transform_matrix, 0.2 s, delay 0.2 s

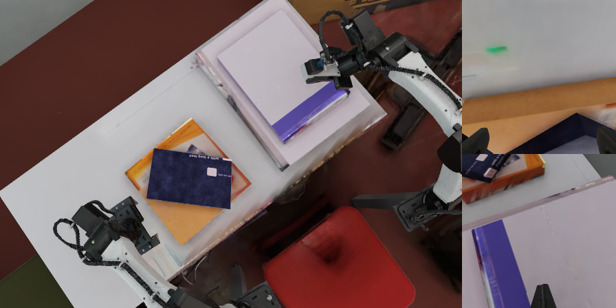R 442 -141 172, 18 70 -69, 97 -26 -1, 0. L 347 409 80, 7 -27 -96, 100 6 6, 94. Camera 275 182 1283, 9 -5 -99, -49 -87 0
right matrix: 0.188 0.966 0.177 0.442 0.669 -0.258 0.697 -0.141 0.719 -0.013 -0.695 0.172; gripper: 0.000
left matrix: -0.042 0.997 0.072 0.347 0.960 0.060 -0.275 0.409 -0.278 0.057 -0.959 0.080; gripper: 0.094

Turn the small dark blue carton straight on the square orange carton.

right matrix: 0.322 0.940 0.114 0.454 0.575 -0.290 0.765 -0.061 0.752 -0.181 -0.634 0.144
left matrix: 0.479 0.858 0.185 0.342 0.874 -0.448 -0.186 0.383 -0.077 0.251 -0.965 0.083
